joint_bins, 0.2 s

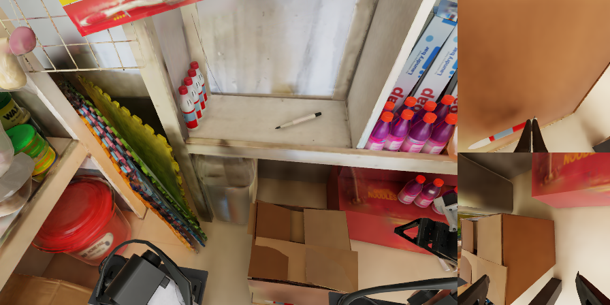R joints -50 127 44 -17 -40 -45, 236 -340 379, 42 51 -75, -1 -82 -57, 89. L joints -109 202 92 33 -74 -81, 67 -71 133, 89 -38 -27, -37 -93 6, 0. Camera -85 1 1038, 63 19 -75, 18 -98 -10

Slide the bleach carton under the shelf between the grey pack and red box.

128 128 128 128 128 128 250 128 128 128 128 128 129 0
